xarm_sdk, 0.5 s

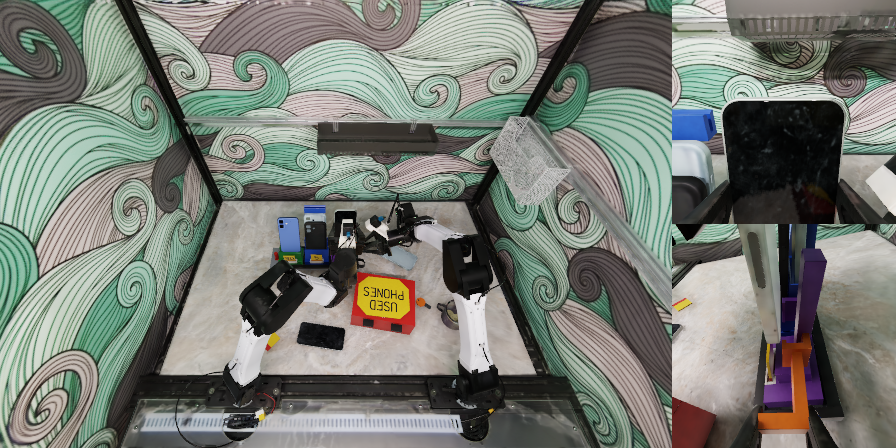R 442 -45 85, -7 92 -39, 99 0 -17, 29. L 440 25 200, 100 2 9, 2 -100 0, 71. Camera -120 60 894, 64 0 -77, 0 -100 1
right.set_servo_cartesian([441.9, -45.3, 84.9, -156.3, -64.8, 68.5])
right.set_gripper_position(264)
left.set_servo_cartesian([440.5, 25.3, 200.4, -2.7, -84.7, -176.2])
left.set_gripper_position(647)

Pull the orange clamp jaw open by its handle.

right.set_servo_cartesian([438.4, -65.0, 83.9, -155.3, -64.7, 68.1])
right.set_gripper_position(206)
left.set_servo_cartesian([440.5, 25.3, 200.5, -2.3, -84.6, -176.6])
left.set_gripper_position(268)
